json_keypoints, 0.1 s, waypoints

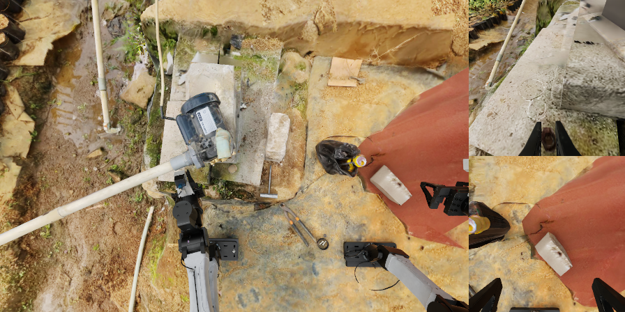R 271 -352 302, 45 0 -89, 1 -100 0, 95. L 300 393 127, 86 24 -46, 24 -97 -6, 16. Camera 299 206 945, 8 2 -100, 0 -100 -2
{"right": {"points": [216.6, -351.8, 408.8, 270.1, -294.2, 301.5, 271.0, -408.8, 301.7]}, "left": {"points": [196.9, 363.7, 182.0, 304.0, 375.4, 126.1, 295.2, 410.7, 128.5]}}

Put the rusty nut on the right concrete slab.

{"right": {"points": [216.6, -351.8, 408.9, 270.1, -294.2, 301.6, 271.0, -408.8, 301.8]}, "left": {"points": [186.4, 339.3, 177.8, 288.4, 358.0, 116.2, 282.9, 380.1, 118.0]}}
